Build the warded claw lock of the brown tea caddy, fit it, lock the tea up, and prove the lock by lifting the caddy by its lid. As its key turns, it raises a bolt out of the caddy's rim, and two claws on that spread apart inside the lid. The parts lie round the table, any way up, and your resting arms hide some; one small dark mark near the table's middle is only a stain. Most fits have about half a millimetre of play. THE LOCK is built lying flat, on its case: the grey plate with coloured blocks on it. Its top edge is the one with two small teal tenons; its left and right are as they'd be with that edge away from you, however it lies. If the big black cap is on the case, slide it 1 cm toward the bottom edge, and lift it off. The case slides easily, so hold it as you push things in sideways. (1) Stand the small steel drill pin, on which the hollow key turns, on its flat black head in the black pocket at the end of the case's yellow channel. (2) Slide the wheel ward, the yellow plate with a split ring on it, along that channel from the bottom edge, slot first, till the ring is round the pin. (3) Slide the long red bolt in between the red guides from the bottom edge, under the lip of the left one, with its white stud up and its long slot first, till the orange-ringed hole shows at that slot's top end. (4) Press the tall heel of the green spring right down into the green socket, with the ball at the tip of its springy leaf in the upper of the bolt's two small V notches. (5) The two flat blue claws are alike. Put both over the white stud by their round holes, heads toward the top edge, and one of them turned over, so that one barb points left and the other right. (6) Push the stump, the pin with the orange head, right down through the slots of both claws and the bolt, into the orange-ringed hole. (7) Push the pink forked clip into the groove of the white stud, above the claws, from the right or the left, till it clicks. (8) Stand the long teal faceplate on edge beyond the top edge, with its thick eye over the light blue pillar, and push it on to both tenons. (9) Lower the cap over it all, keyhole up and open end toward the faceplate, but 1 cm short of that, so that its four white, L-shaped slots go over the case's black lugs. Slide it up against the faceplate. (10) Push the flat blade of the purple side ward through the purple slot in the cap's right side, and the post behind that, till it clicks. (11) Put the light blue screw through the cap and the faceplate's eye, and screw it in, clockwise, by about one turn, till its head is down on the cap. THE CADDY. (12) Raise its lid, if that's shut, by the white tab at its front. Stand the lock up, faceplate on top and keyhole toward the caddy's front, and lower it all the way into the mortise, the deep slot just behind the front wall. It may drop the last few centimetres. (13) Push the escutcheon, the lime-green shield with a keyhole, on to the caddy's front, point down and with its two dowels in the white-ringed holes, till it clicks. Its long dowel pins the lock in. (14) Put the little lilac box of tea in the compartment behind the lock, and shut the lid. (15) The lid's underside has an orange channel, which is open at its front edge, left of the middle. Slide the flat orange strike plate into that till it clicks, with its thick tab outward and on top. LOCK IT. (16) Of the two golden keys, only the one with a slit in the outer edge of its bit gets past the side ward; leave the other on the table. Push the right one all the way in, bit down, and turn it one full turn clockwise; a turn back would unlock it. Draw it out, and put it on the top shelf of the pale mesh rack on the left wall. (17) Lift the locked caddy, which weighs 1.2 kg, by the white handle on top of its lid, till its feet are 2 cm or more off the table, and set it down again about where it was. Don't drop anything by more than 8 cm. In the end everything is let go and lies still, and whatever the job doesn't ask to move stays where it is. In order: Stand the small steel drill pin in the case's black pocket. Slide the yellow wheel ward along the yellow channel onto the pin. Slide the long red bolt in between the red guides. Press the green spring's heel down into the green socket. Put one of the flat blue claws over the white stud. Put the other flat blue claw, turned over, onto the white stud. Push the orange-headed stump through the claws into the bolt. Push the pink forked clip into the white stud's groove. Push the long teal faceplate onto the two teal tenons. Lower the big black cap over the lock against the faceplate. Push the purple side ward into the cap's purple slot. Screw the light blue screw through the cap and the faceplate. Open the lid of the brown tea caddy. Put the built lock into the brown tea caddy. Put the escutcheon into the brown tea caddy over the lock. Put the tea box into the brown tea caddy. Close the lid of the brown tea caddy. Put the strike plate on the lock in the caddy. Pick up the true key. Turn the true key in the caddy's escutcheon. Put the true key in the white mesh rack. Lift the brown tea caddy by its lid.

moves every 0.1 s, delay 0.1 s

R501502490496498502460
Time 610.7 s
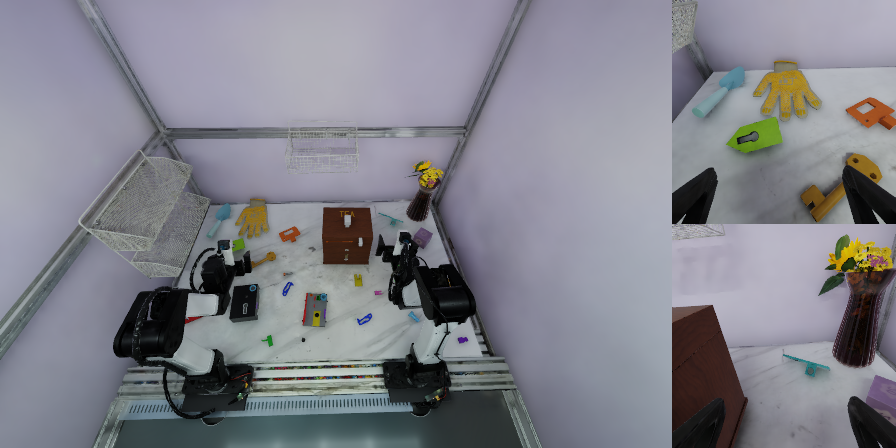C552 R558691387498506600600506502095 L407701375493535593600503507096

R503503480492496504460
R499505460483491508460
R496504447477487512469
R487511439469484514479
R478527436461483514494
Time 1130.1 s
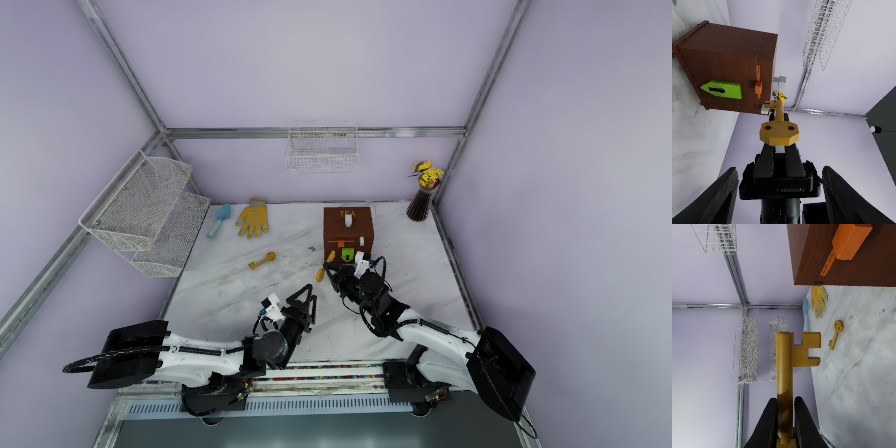C552 R495671343428515568513599493011 L485670323541500591486401506064

R500502500
R499502500
R499502500 L502500504
R500503500 L503500507500500501500
R500503500 L505501511501501502500
R500504500 L508501515501502503500
R500504499 L511501516501503503500
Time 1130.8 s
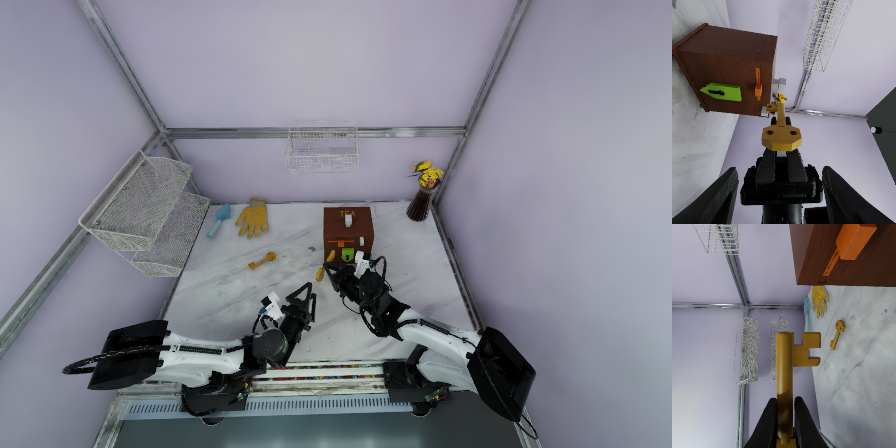C552 R495670344428514568513599493011 L485670325540501592488401506064

R500504500 L513498516502504502500
R500504500 L514496515502504501500
R500503500 L514494514502504500500
R500503500 L514493512501503499500
R500503500 L513493511501503498500
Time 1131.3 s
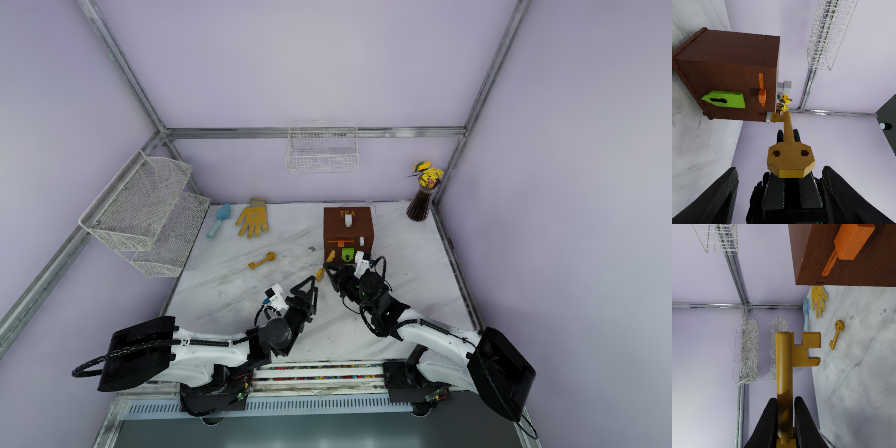C552 R495671344428515568513599493011 L486672331542502591492400505064

R501502501 L513493510501502498500
L511495510
L510494508
L509494509
L509494509
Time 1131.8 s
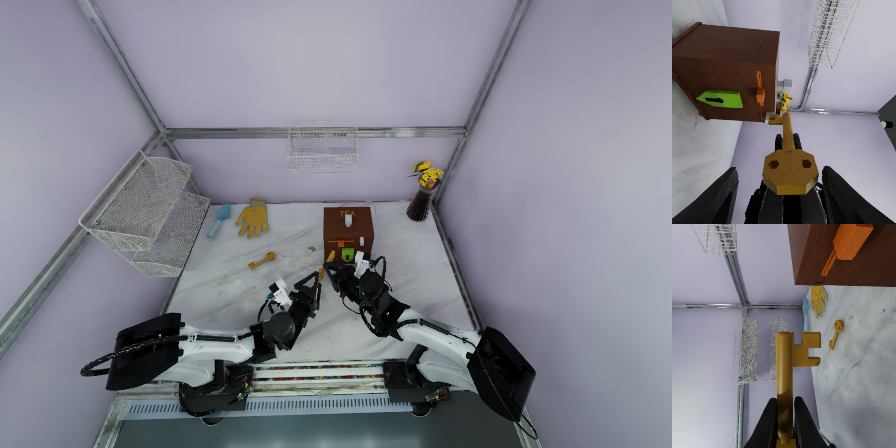C552 R495671343428515568514599492011 L489672334543502590493400506064

L508494509
L508494508
L507494506
L507494505
L506494504
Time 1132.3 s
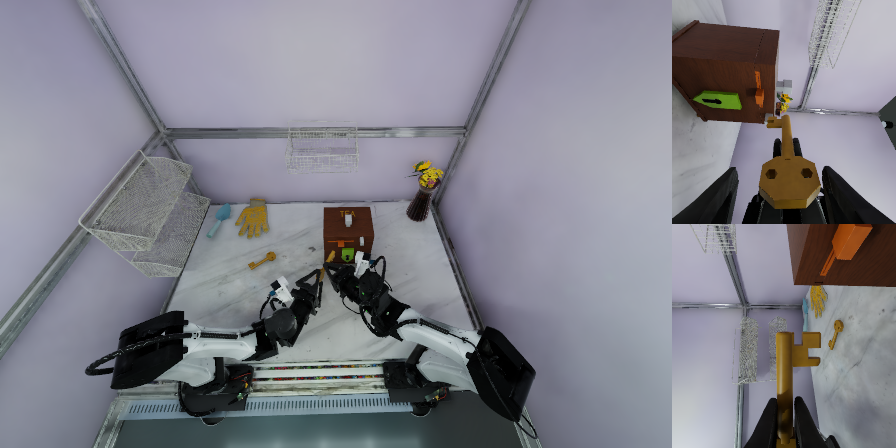C552 R495671344428515568514599492011 L490672335543502590493400506064

L505494504
L505494504
L505494504
L504495503
L502497502
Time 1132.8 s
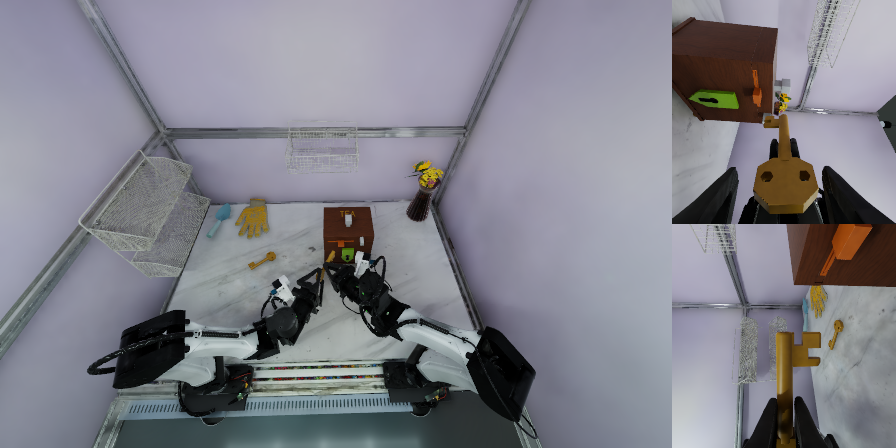C552 R495671344428515568514599492011 L491671336543501590491401505064

hold
hold
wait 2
L500500500500500500494
L500500500500500500494
L500500500500500500488
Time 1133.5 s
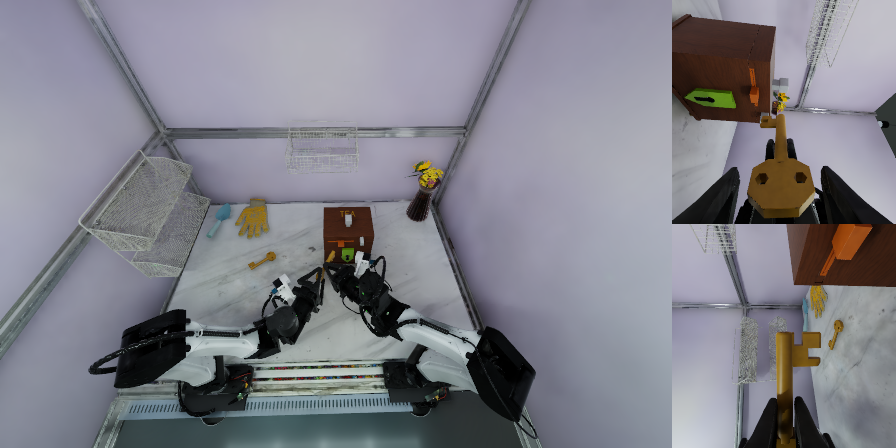C552 R495671344428515568514599492011 L491670337544500590491401505060

L500500500500500500488
L500500500500500500488
L500500500500500500488
L500500500500500500488
L500500500500500500488
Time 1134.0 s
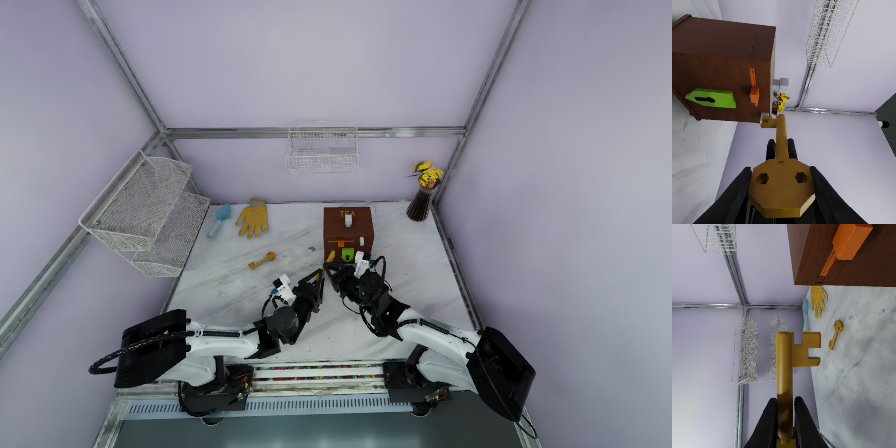C552 R495671344428515568514599492011 L491670337544500590491401505042

L500500500500500500494
L500500500500500500494
L500500500500500500494
L500500500500500500504
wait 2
R500501499500500499514
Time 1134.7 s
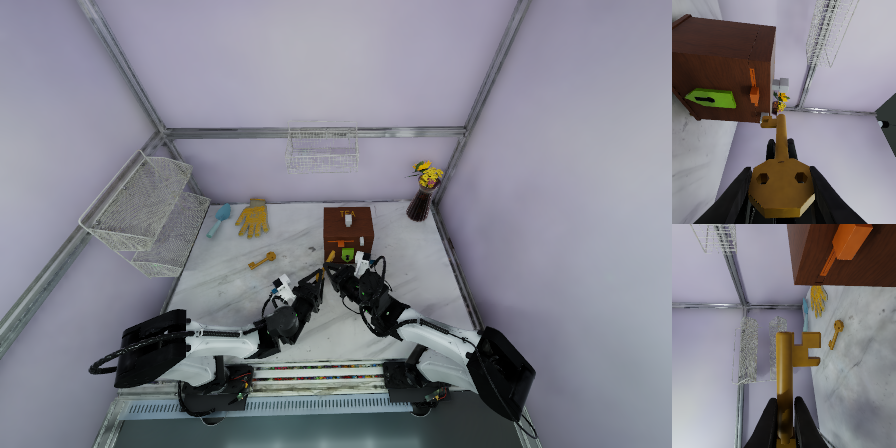C552 R495671344428515568514599492011 L491670337544500590491401505042

R500501499500500499512
R500501499500500500508
hold
hold
hold
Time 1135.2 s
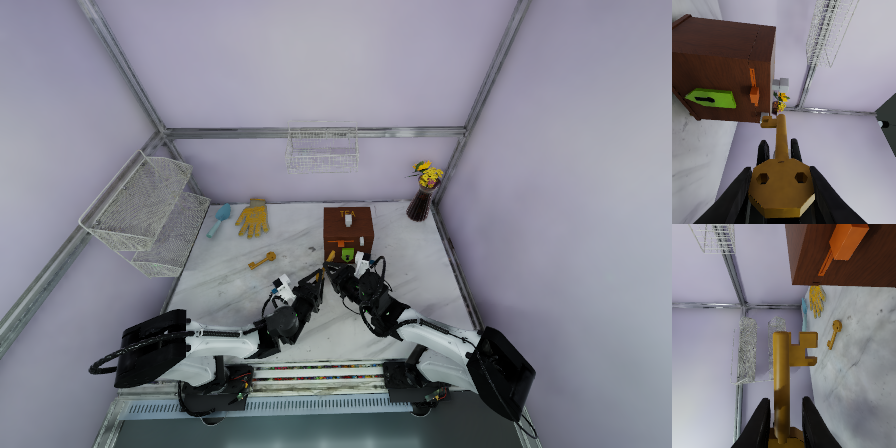C552 R495672343428516568514599492023 L491670337544500590491401505042

hold
hold
hold
R500498501
R500498501
R500498501
hold
R499498500
hold
R500498501
R500498501
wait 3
R505498496
R509498491
R518496482
R526498474
R525504481500501494517
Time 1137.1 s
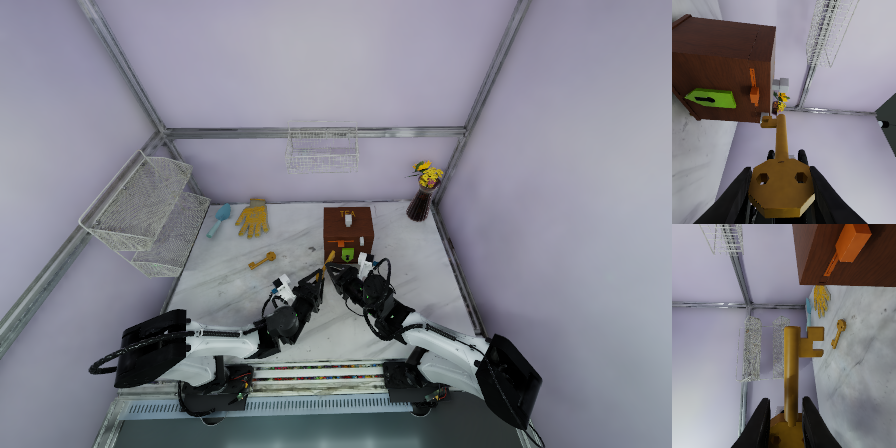C552 R498668341428512568512599495023 L491670337544500590491401505042

R520512491500502488517
R521522501503503478509
R526526505506504470500
R532520505510503466500 L505507500500497500500
R533517504511501463500 L510513501500494501500
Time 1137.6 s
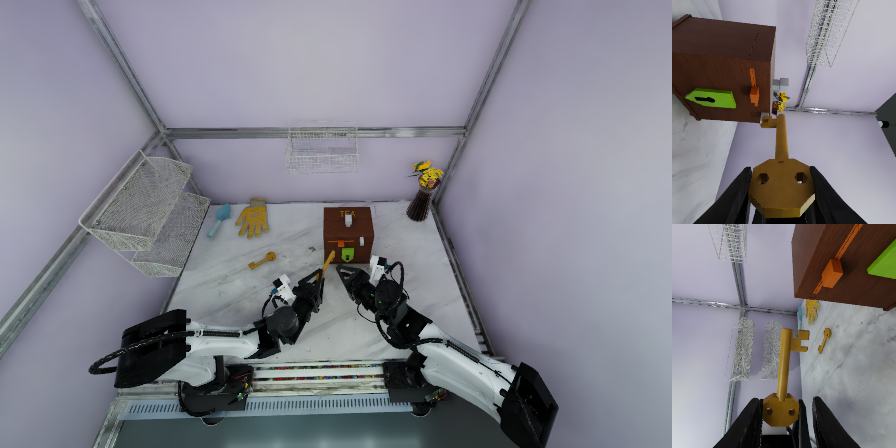C552 R507670338432518571526597500039 L491670337544500590491401505042

R533515503510499462500 L521528504501487502500
R532513502510497461500 L526536505502481502500
R532514501508495461500 L529541507503477501500
R532515500507494460500 L525540508503474500500
R533515499506492460500 L522536509503472499500
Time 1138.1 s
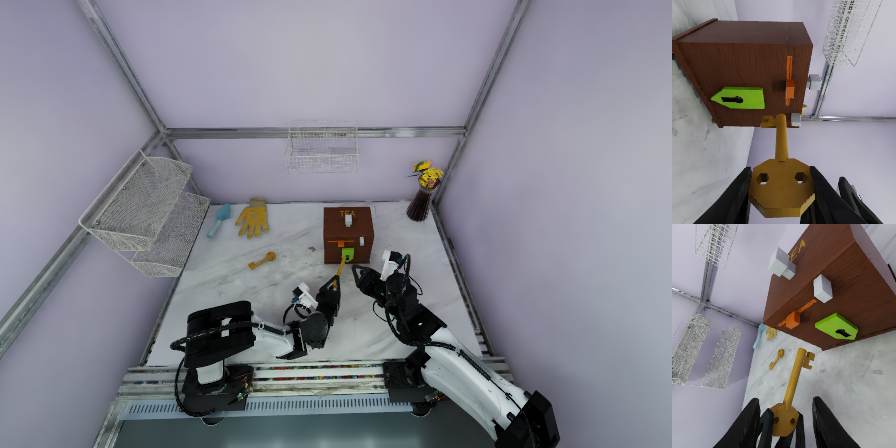C552 R521674343447534578563577510039 L504687339529503596499400504042

R533514498505490461500 L521537508502471500500
R535514498503488461500 L513534509501477501500
R534513498502487462500 L504532510500482503500
R534513498501484462500 L497525510500489503500
R534514498499482463500 L498521511500493502500
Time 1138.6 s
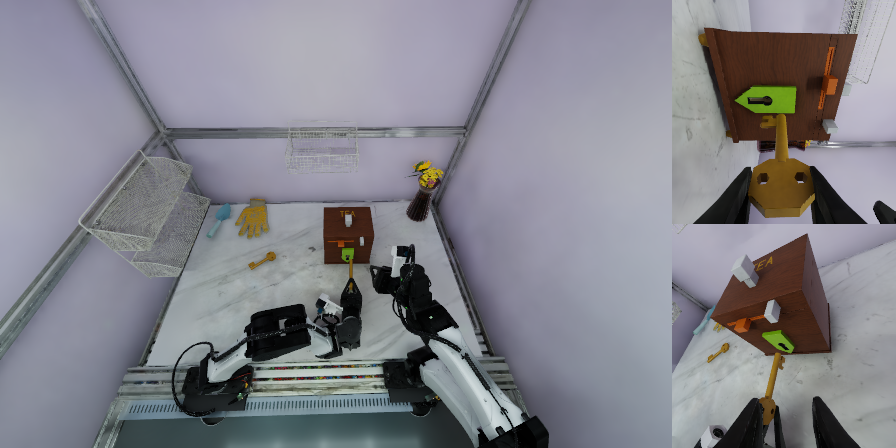C552 R539678346465551579592536518039 L516701344503500600497400500042

R535516498497480464500 L496515511499496502500
R534516498496478465500 L495511510499497502500
R532514497496476467500 L495508506499498503500
R530512497496475470500 L497509503
R520508496497477477500 L498509501499499503500
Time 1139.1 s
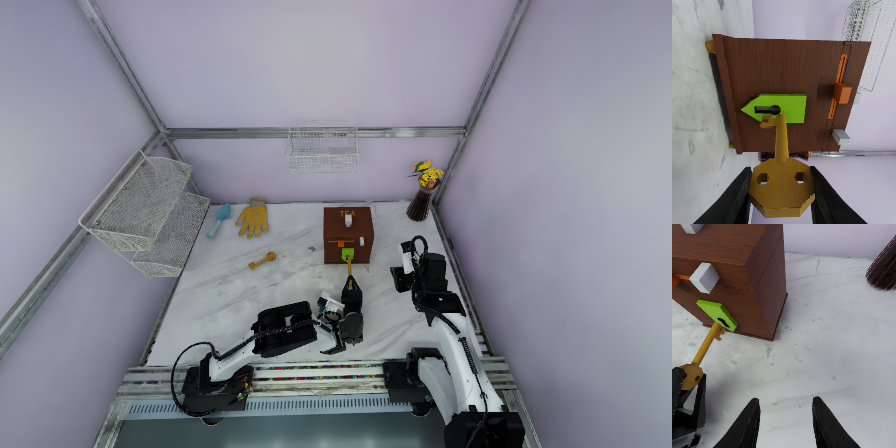C552 R556684349478566572596500529039 L515703348499499600496400499042

R511503495498480484500 L498510500499500503500
R500500494499485491500 L497510500499500503500
R494498494499489496500 L497510500499500503500
R493497494499492499500 L497510500499500503500
R494497495499495501500 L498509499499500503500
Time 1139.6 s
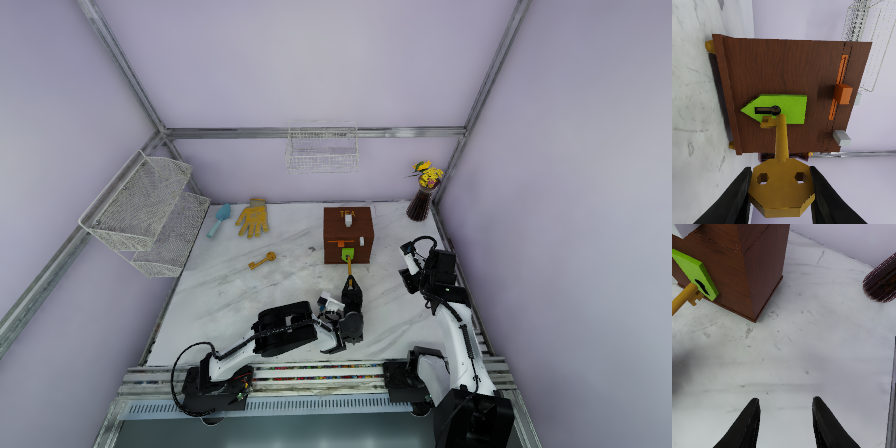C552 R562687350480571568588483544039 L515704348499499600497400499042

R494496495499496502500 L498506499
R494496495499497502500 L498504499
R495496496499497502500 L498504499
R497497497 L499503499
R498498498
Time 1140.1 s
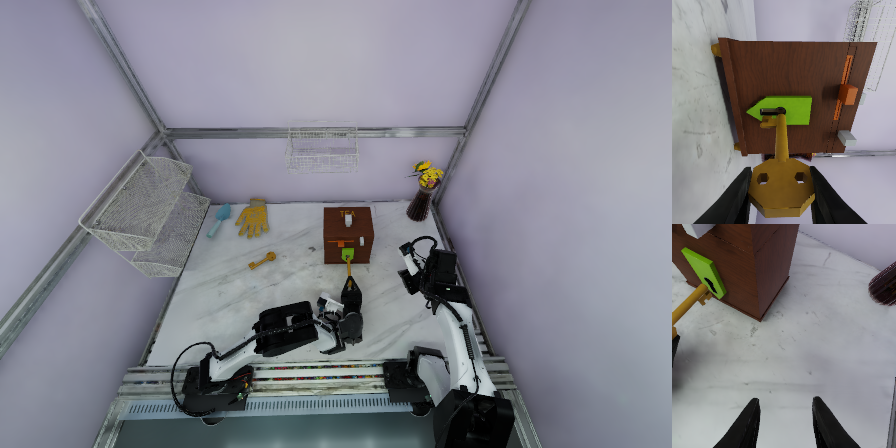C552 R561686349477571566587485547039 L514705348499500600499400500042

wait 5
L500499501
L499499502
L499499502
L499498503
L499497504
L499497505
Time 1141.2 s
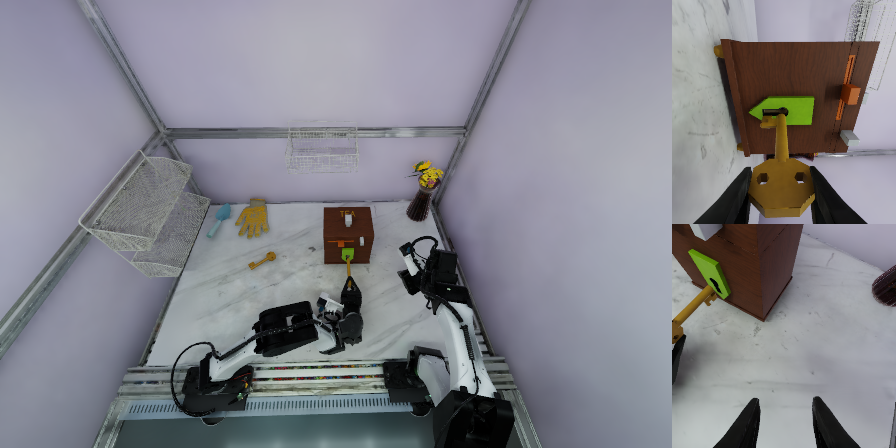C552 R560686348476571566587485547039 L514706349499500600500400500042

L499497505
L500497504
L500496504
L500496504
L500496503
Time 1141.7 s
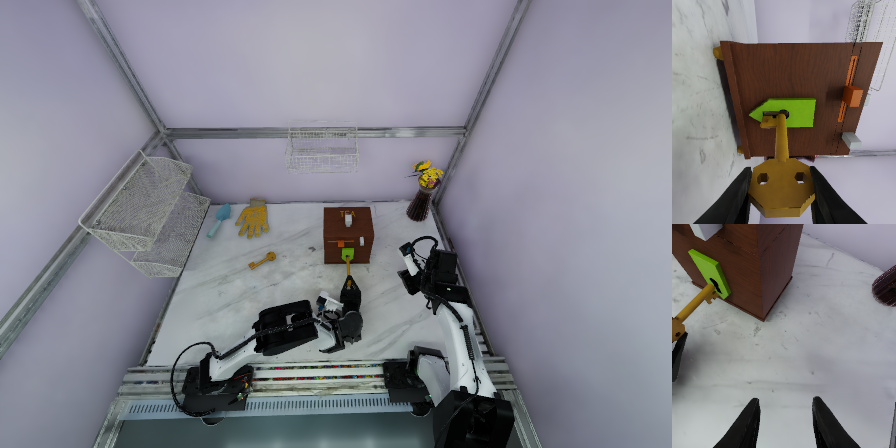C552 R560686348476571566587485547039 L514706350499500600500400500042

L500496503
L501496502
L500496502
L501496502
L501496501
L501496501
L501496500
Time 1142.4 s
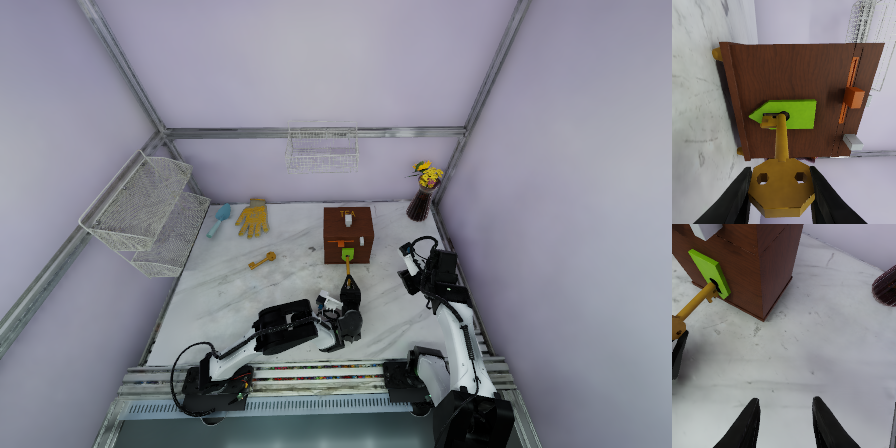C552 R560686348476571566587485547039 L514706350499500600500400500042

L501496500
L501496500
L501496500
L501496500
L501496500
L501497500
L501497500
L501497500
L500497500
L500498500
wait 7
L500498500
L500498500
hold
L500499500
hold
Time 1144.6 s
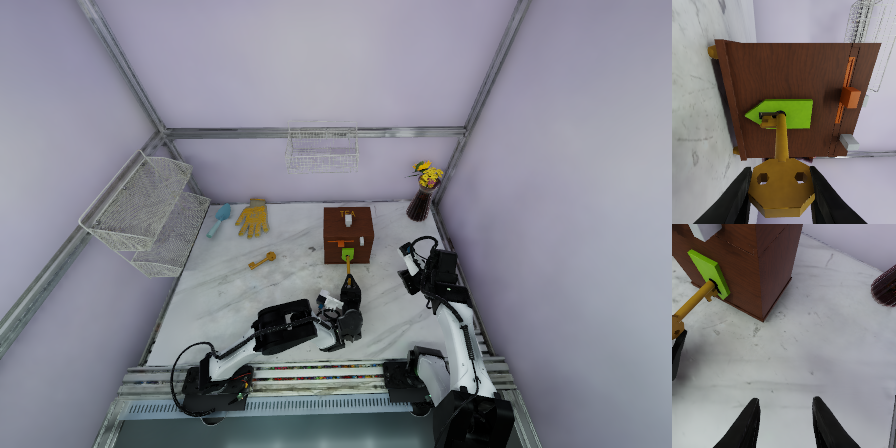C552 R560685348476571566587485547039 L514705350499500600499400500042

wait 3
L500500502
L500500503
L500500504
L500500504
L500500505
L501500505
